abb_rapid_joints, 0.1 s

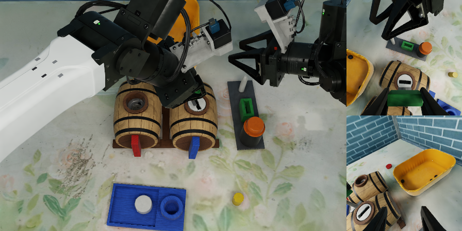R joints 7 103 65 4 -53 -15, 438 -122 173, 40 84 -35, 84 -50 -23, 47. L joints -37 109 98 -45 17 24, 356 -32 193, 24 -56 -80, -92 -39 0, 44. Camera 11 4 730, 46 0 -89, 0 -100 0
T_ROB_R: MoveAbsJ [6.6,103.4,65.1,3.6,-53.0,-15.0], vmax, fine, tool0;
T_ROB_R: g_MoveTo 47.4;
T_ROB_L: MoveAbsJ [-37.2,109.2,97.9,-45.4,17.2,24.1], vmax, fine, tool0;
T_ROB_L: g_MoveTo 43.6;

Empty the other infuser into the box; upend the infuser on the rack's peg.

T_ROB_R: g_MoveTo 47.8;
T_ROB_L: MoveAbsJ [-37.2,109.7,98.4,-46.1,18.2,25.2], vmax, fine, tool0;
T_ROB_L: g_MoveTo 0.0;
